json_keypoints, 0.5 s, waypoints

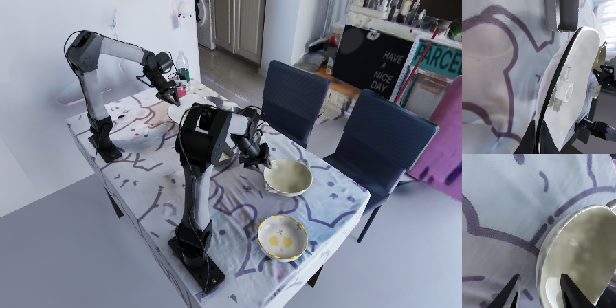R 382 -223 65, 44 -24 -86, 50 -73 46, 44. L 330 259 122, 24 -67 -70, 10 -70 71, 5. Camera -189 -709 791, 48 57 -67, 76 -65 0
{"right": {"points": [328.9, -193.5, 168.7, 365.8, -199.2, 50.2, 398.2, -246.2, 80.1]}, "left": {"points": [301.1, 339.7, 205.9, 330.9, 250.1, 130.8, 328.3, 267.8, 113.0]}}

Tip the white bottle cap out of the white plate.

{"right": {"points": [334.0, -237.0, 241.0, 374.2, -228.6, 123.8, 400.6, -281.7, 146.3]}, "left": {"points": [344.2, 243.2, 228.5, 390.8, 163.9, 150.8, 390.8, 179.1, 137.8]}}
